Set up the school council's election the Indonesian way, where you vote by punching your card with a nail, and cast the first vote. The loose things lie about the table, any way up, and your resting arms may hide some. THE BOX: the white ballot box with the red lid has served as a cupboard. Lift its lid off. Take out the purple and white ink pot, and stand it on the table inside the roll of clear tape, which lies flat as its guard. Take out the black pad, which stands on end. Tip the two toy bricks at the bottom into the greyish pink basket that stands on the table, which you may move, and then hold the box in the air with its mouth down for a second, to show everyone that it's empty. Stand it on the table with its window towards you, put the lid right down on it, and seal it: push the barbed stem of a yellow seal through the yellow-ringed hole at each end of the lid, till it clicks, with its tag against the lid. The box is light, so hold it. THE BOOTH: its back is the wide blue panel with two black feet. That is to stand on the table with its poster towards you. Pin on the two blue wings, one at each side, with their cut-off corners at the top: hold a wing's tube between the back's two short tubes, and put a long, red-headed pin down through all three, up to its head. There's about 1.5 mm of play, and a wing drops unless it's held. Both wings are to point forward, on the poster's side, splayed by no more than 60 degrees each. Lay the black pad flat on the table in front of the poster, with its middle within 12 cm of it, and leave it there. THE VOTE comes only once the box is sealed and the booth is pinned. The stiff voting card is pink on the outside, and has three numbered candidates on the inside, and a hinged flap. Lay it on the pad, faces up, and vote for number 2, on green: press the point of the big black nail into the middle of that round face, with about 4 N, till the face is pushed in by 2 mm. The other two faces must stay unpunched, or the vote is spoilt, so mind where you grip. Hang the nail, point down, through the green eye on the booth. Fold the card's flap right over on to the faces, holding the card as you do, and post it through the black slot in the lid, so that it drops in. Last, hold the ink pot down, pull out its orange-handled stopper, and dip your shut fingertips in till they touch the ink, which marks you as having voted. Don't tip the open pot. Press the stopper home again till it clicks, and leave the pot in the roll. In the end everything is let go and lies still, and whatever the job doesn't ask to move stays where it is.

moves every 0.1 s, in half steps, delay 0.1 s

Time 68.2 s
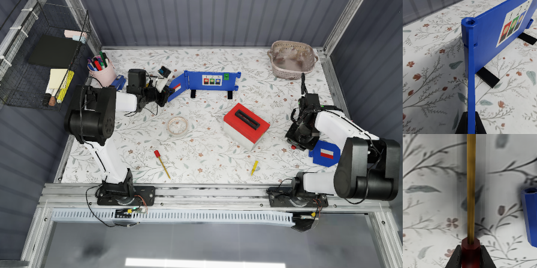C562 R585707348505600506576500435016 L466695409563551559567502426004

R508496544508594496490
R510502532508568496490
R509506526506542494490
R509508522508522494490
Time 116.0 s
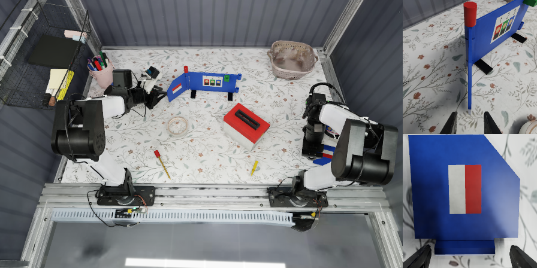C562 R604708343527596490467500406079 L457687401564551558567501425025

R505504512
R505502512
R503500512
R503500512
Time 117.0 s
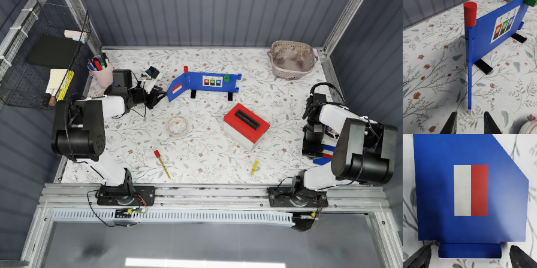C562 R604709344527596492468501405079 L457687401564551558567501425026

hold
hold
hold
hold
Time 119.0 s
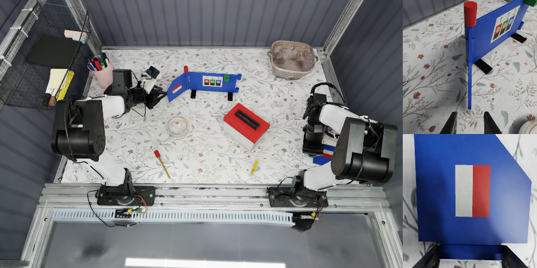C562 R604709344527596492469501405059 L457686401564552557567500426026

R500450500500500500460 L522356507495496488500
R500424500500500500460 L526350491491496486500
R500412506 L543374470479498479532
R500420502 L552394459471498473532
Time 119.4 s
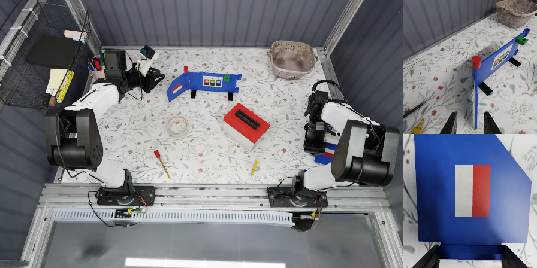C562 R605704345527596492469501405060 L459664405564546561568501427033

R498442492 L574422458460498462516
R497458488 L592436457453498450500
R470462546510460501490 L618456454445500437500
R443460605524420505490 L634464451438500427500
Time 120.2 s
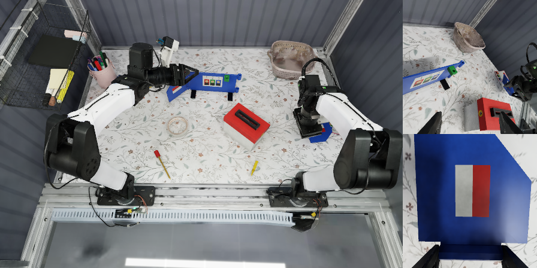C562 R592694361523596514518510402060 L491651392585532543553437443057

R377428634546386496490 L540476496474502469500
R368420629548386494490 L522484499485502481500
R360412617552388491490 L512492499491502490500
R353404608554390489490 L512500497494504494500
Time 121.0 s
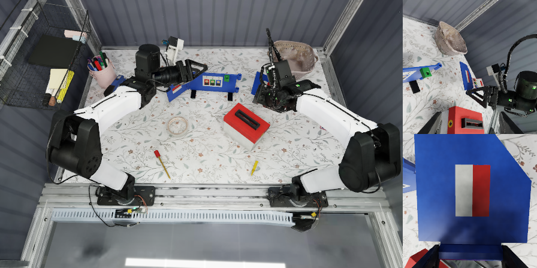C562 R551679384489583555594526479060 L497647391589522540541422452057

R340370544570408492490 L510506495496506498500
R344366534570414494490 L510506495
R373378527562432499490 L510506497
R399390523554446501490 L510506497
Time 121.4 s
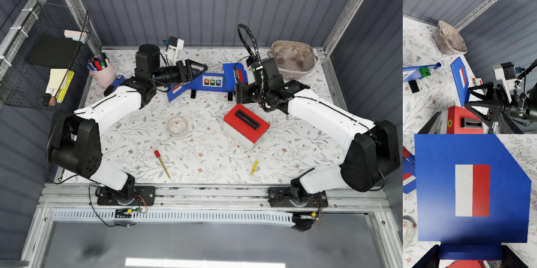C562 R530669386468571563594519527060 L497647391589522540541422452057

R435408523540466506490 L510506497
R455422522530480508490 L510506497
R465430522525488511490 L508506498
R469434520523490513490 L508506498
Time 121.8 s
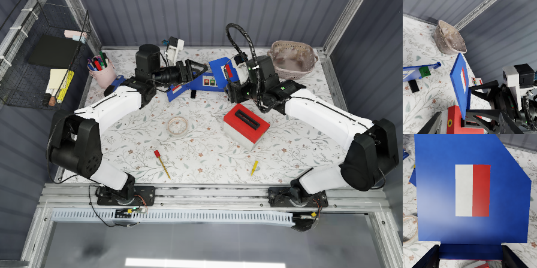C562 R523665386460565565589512543060 L497647391589522539541422452057

R471436520521492513490 L510506497
R471436520521492513490 L510506497
R473436517521492513490 L510506497
R473436517521492515490 L508506498
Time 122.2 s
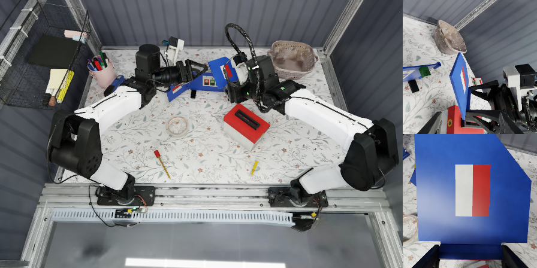C562 R523664386460565565589511544060 L497647391589522539541422452057

R473436517521494515490 L508506498
R473436517519494515490 L508504498
R473438517519494515490 L508502498
R473438517519494513490 L508502498
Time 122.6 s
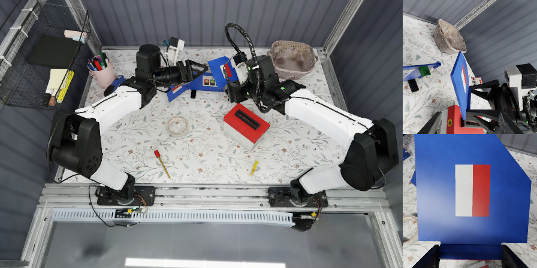C562 R523664387460564565589511544060 L497648391589523539540422453057

R473438517519494513490 L508502498
R473438517519494515490 L508502498
R473438517519494515490 L506502498
R473438517519494515490 L506498498
R473438517519494513490 L504496498
R473438517519494513490 L504496498
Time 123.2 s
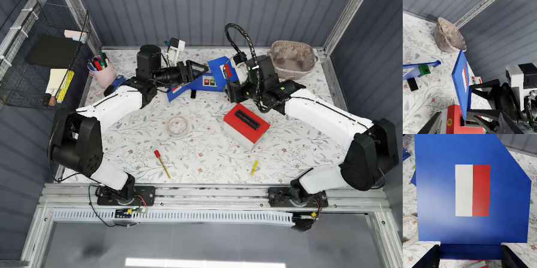C562 R523664387460564565589511544060 L498648391590523538540421453057

R473438517519494515490 L504496500
R473438517519494515490 L504496500
R475438517519494515490 L504496500
R475438517519494513490 L504496498
R475438517519494513490 L502496500
R475438517519494513490 L502496500
R475438517519494515490 L502496500
R475438517519494515490 L502496500
R477444515517494513490 L500496500
R479450513515494511490 L500496500
R481452511515494511490
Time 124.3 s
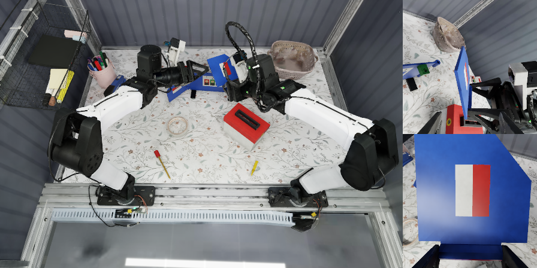C562 R522662387458562566589511545060 L498648391590523537540421453057

R481452511515496511490 L500496500
R481454511512496509490
R483454511512496509490 L500496500
R483454511512496509490
R483460511512496509490 L500496500
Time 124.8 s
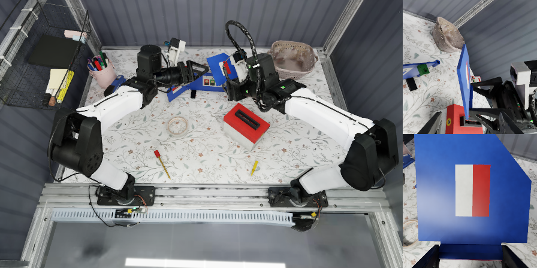C562 R522661387458562567588511546060 L498648391590523537539421453057

R484462509512496509490
R484462509512496509490
R484462509512496509490
R484460509512496509490
R484462509512496509490
R486464509510496507490
R486466507510496507490
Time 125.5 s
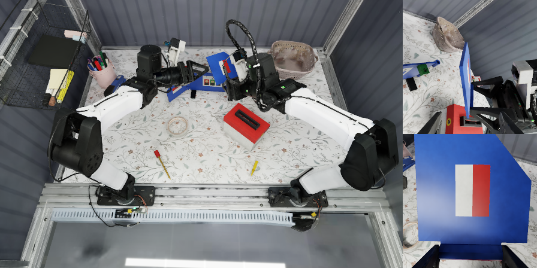C562 R521661388457560567588512546060 L498648391590523537539421453057

R486468507508496508490
R486468507508496508490
R486468507508496508490
R488468507508496508490
R488468507508498508490
R490472507508498506490
R492476504508498506490
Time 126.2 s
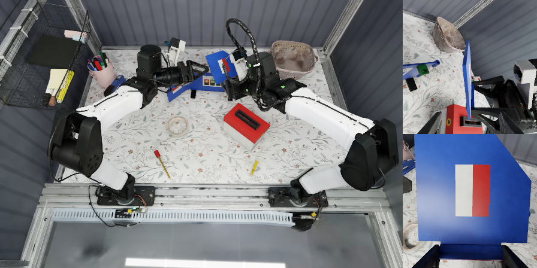C562 R521659388456559567588512547060 L498648391590523537539421453057

R492476504506498504490
R492478504506498504490
R492478504506498504490
R494480502506498504490
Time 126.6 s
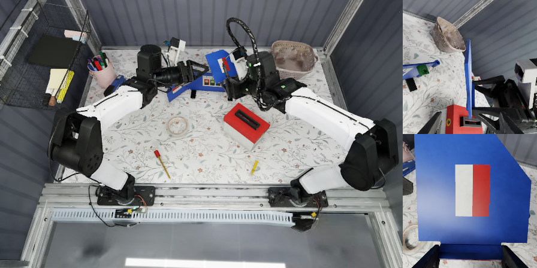C562 R520659388456559568588512547060 L498648391590523537539421453057

R494482502506498504490
R494482502506498504490
R494482502506498504490
R494482502506498504490 L504500502
R494482502506498504490 L508500504
R494484502 L516502507
R496486500 L523506511
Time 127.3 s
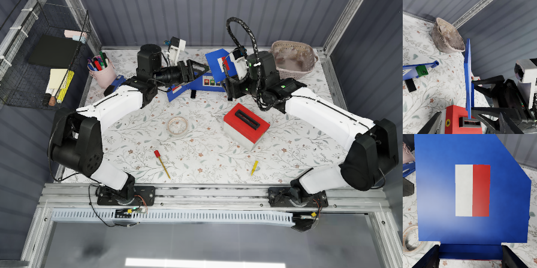C562 R520658389455558568587512547060 L498647391590522537539421452057

R498488500 L529514517
R498490500 L529518521
R498490500 L529520523496496502500
R498490500 L525516523496494502500
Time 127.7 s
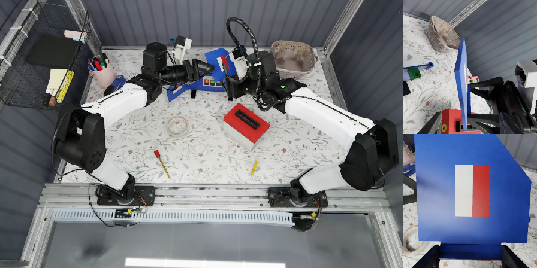C562 R520658389455557568587512548060 L503648391591522535538421451057

R500490500 L521516523498494502500
R500490500 L517516519498494500500
R500490500 L517516519498494500500
R500490500 L517516519498494500500
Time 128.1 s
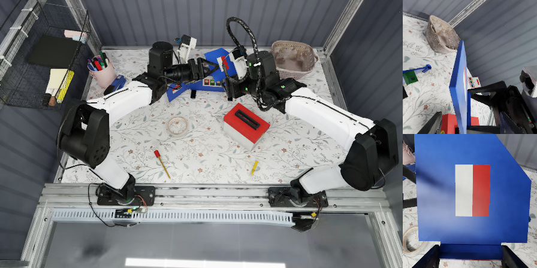C562 R520658389455557568587512548060 L507648393591522535538421451057

R500490500 L515514517498494502500
R500490500 L513514517498494502500
R500492500 L511514515498494502500
R500492500 L507516514496494502500
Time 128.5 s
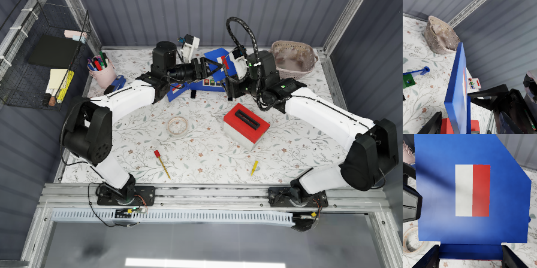C562 R520657389454557569587512548060 L509648394591522535538421451057

R500494500 L503518512496494502500
R500494500 L501516512496494502500
R500496500 L501516512496496502500
L501516512
L501516512
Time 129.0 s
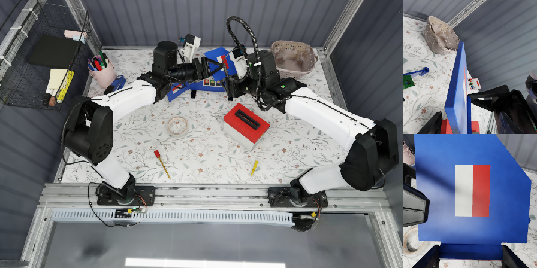C562 R519657389454557569587512548060 L510648394591522535538421451057

L501518510496494502500
L501518510496494502500
L501518510496494502500
L501518510496496502500
L501518510496496502500
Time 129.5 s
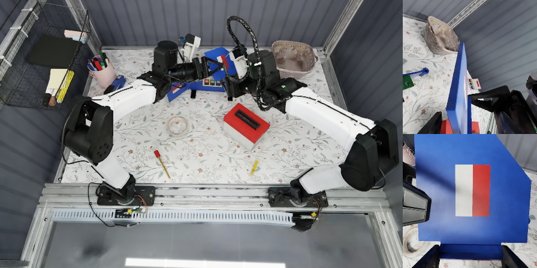C562 R519657389454556569587512548060 L510648394591522535538421451057

L501518510496496502500
L501518510496494502500
L501518510496494502500
L501518510496494502500
L501518510496496502500
L501518510
L501518510
L501518510496494502500
L499518510496494502500
L500516508
L500514506
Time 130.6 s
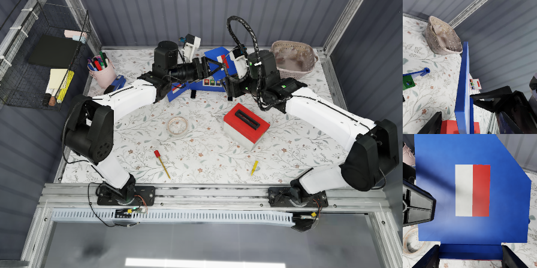C562 R519656389454556569587512548060 L510649395591522536538421452057

L500512506
L500514506
L500514506
L500514506498498500460
L500514506498498500460
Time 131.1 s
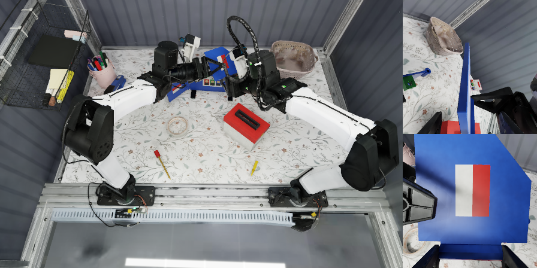C562 R519656389454556569587512548060 L510649395590522536539421452048

R500500500498500500521 L500512506498498500462
R500500498498500500521 L500514504496498502482
R500500500498500500519 L500514504
L500512504
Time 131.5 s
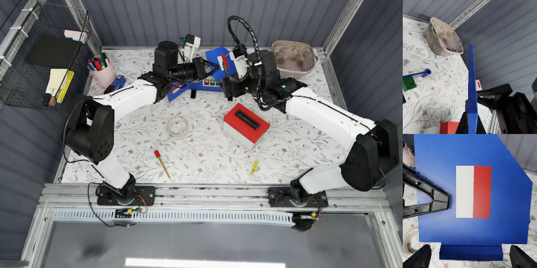C562 R519656389454556569587512548079 L510649395590522537539421452004

L500512502
L500510502
R509496488 L500510502
R517488477 L500510502
R524482465 L500510502
R528486461 L500510502
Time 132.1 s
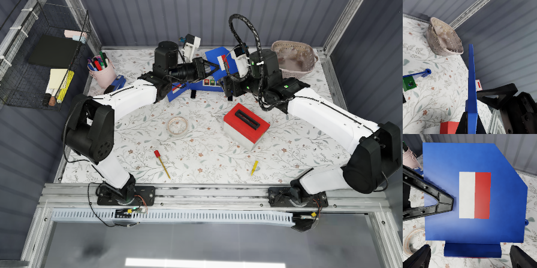C562 R520653388453554570586513549079 L510649395590522536539421452004

R528498463492502494500 L500510502
R524512467490502493500 L500508502
R521520473488502493500 L500506502
R519520477490502493500
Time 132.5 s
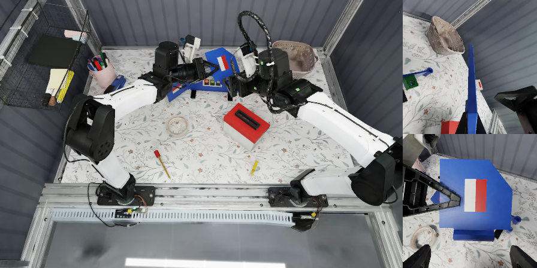C562 R523647383452552571586513549079 L510650395590523537539421453004

R517520479490502493500
R517518479490502495500
R517516479492502494500
R517514479492502494500
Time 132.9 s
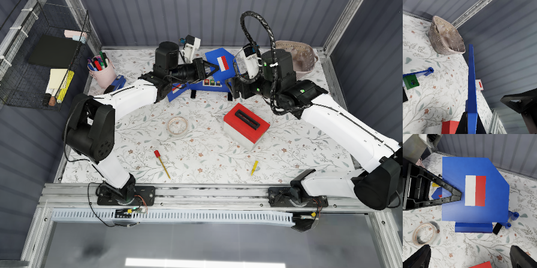C562 R525646381452552571586512549079 L510650395590523537540421453004

R513518485492502494500
R511524489490502495500
R508526494490502495500
R508526494490502495500
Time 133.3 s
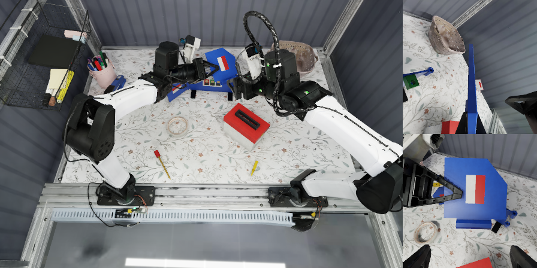C562 R526645379452552571586512549079 L510650395590523537540421453004

R508524496492502494500
R508524496492502494500
R506522496492502494500
R506522496492502494500
R508522496492502494500
R506522496492502494500
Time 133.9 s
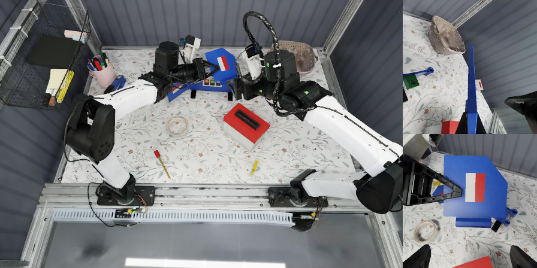C562 R526645379453553570586512549079 L510650395590523537540421453004

R506522496492502496500
R506520498494502496500
R506520498494502496500
R506520498494502496500
R506520498494502496500
R506520498494502496500
R506520498494502496500
R506520498494502496500
R506518498494502496500
R504516498494500496500
R502514498
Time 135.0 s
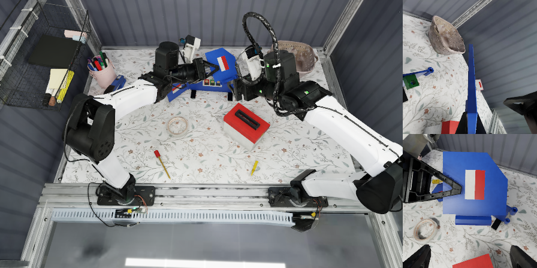C562 R526646378453554570587512549079 L510650395590523537540421453004

R500512500
R500510500
R500508502
R500508502
R500508502
R500508502 L494500504514500503497
R498508502 L488500509526502509497
R498508500 L475500517557504519497
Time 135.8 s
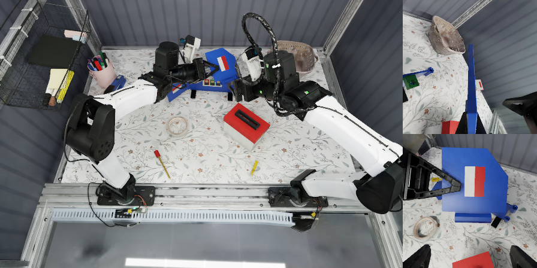C562 R526647378453555569587512548079 L510650395590523537540422452004

R498508500 L461500526584506530497
R498506500 L450502531606506541497
R500506502 L438502535621506546497
R500506502 L436500533627506552497
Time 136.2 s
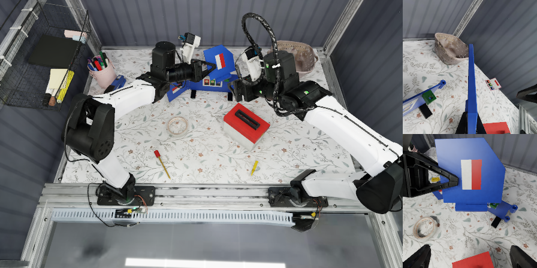C562 R526647378454556569587512548079 L506651399589521541546449427004

R498506500 L437492529631508555497
R488504509493504512500 L439488525633508561497
R479500517487508525500 L439484523633508563497
R454494536473516553500 L439484519634506565497
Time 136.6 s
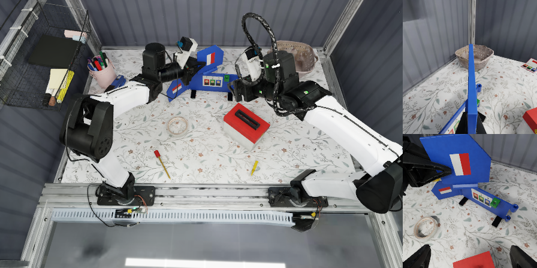C562 R526648378453556568587515548079 L497652404585518549548510413004

R435478553464524578500 L437482515632504567497
R421460568453528599500 L438480511628504568497
R414444573448530613500 L440476509624504568497
R414438573440530617478 L450472505603502557497
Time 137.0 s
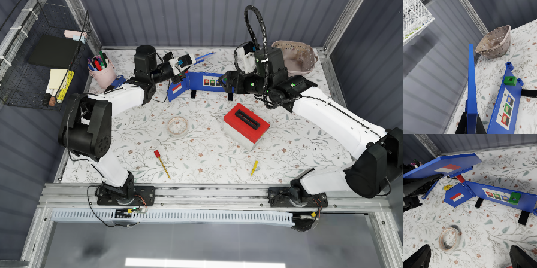C562 R518651385444555562581550529079 L489653408582514556532569435004

R413440569434526620478 L462474498580502546497
R419444564430520614488 L478476491554502529497
R425448560427516608500 L483480489533502516497
R442450547440510589500 L485484489520500507497
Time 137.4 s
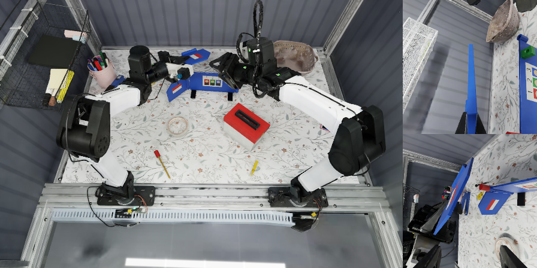C562 R508649395429544556551586497058 L485652410580511559515591462004

R456450534454504570500 L487486489512500503497
R473452519474502547500 L487486489508500502497
R483454515491500528500 L488486491508500502497
R489462511501500518500 L488486491506500500497
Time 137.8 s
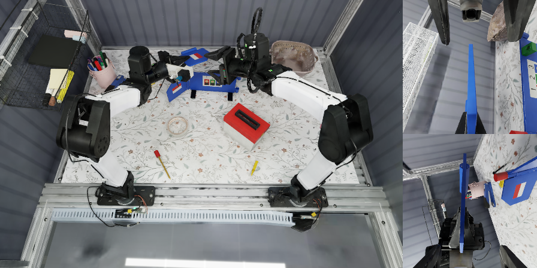C562 R501647400419533548517592466058 L485652409580510559512594468004

R493470510505498512500 L488486491
R495474510506498508500 L488486491
R495478510506498506500 L488486491
R497480512506500504500 L488486491
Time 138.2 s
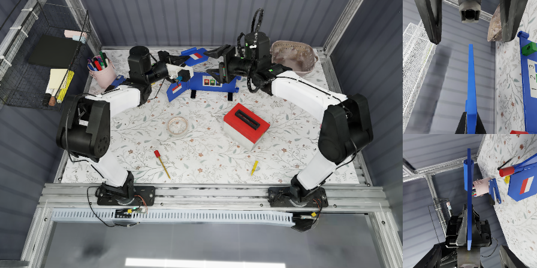C562 R501645400417530548513592464058 L484652409580510559511594468004

R497480512508500504500 L490488491
R497480512508500504500 L491492490
R497480512508500504500 L491494490
R497480512508500504500 L493494490
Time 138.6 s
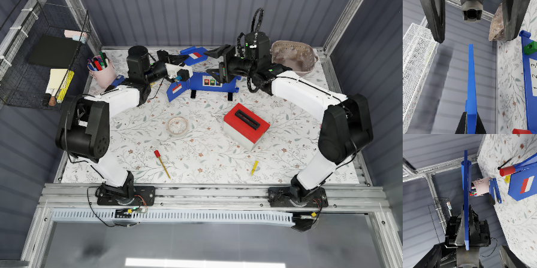C562 R501645400417530547513592464058 L484651409580509559512594469004

R497480512508500504500 L493494490
R497480512508500504500 L493492490
R497482510506500504500 L493492490
R498488508 L493492490
R498494504 L493492490
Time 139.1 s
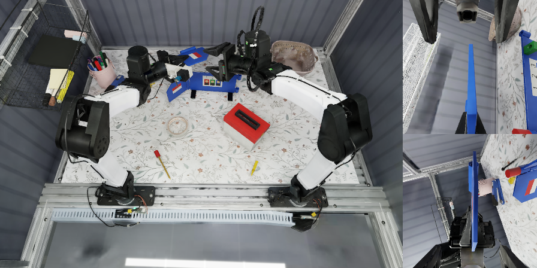C562 R500643401417528548511593466058 L484651409580509559512594469004

L494494492
L494494494
L496496496
L498500498
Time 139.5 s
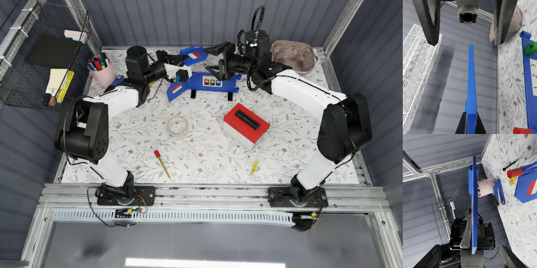C562 R500643402417527548511594467058 L483650409580509559512595470004

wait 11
R496502502
R492504506
R483508511500498502500
R475510515500496502500
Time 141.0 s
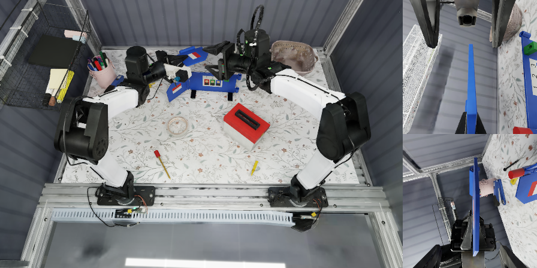C562 R500643403417527548511594467058 L483650408580509559512595470004

R471510516
R471506514
R470502508
R476500501
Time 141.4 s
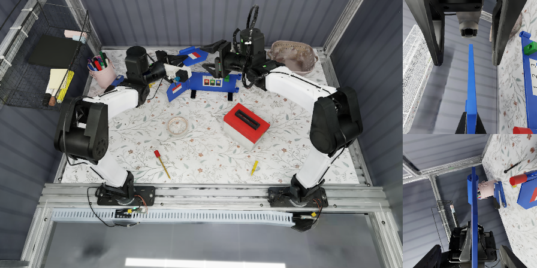C562 R497645406416527548511594466058 L483650408580509559512595470004

R478502499
R480504501
R478504503
R478506503
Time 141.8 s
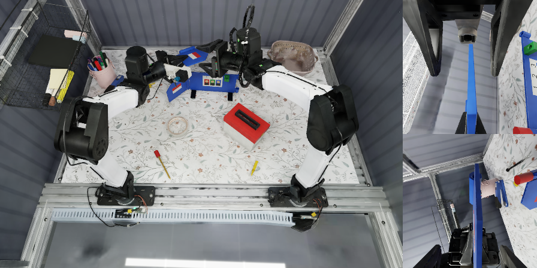C562 R494645407415526547510594467058 L483650408580509559512595470004

R482506503
R484506505
R488504503
R490502501
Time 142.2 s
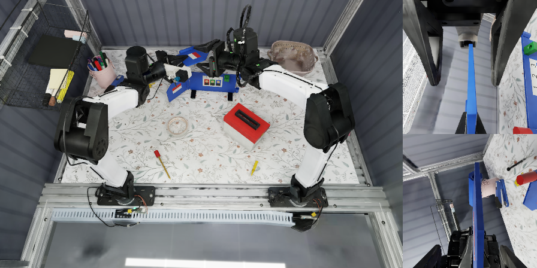C562 R492646408415526546510594467058 L483650408580509559512595470004

R492502498
R492502498
R492502498
R492502498
R494502498
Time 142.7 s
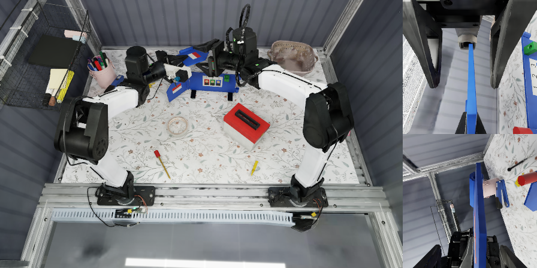C562 R492646408415526546510594467058 L483650408580509559512595470004

hold
hold
hold
hold
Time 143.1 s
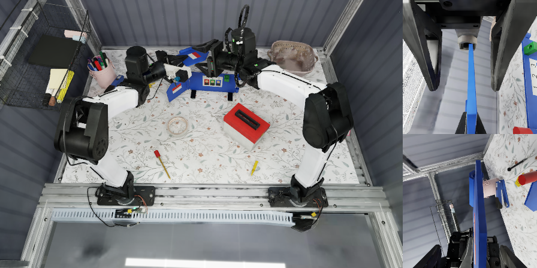C562 R491646408416526547511594467058 L483650408580509559512595470004

hold
hold
hold
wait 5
R500502498500500500460
